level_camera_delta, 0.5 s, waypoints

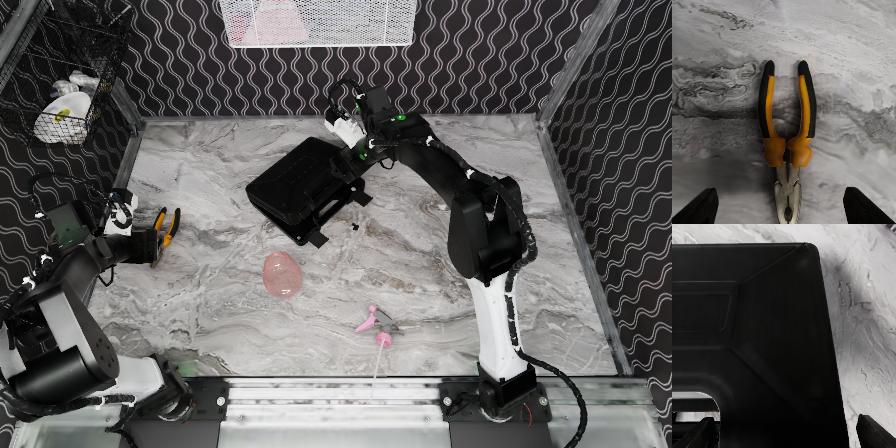R 12 732 600, -42 82 39, 69 1 73, 81. L -440 774 423, 5 78 63, 100 -1 -6, 75. Camera 852, -2 86 51, 100 2 0

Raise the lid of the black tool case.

R495487498501499502512 L501500501500500501501
